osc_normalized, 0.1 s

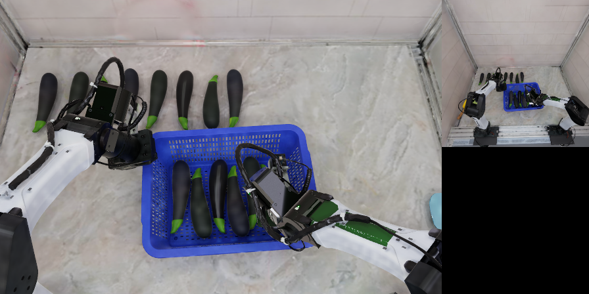R 261 -113 37, 42 3 -91, -5 100 1, 39. L 356 164 98, 23 -35 -91, -5 93 -37, 13. Camera 0 7 883, 43 0 -90, -1 -100 0

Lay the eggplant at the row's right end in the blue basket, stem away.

[0.000, 0.000, 0.000, 0.000, 0.000, 0.000, 0.28, 0.000, 0.000, 0.000, 0.000, 0.000, 0.000, 0.85]
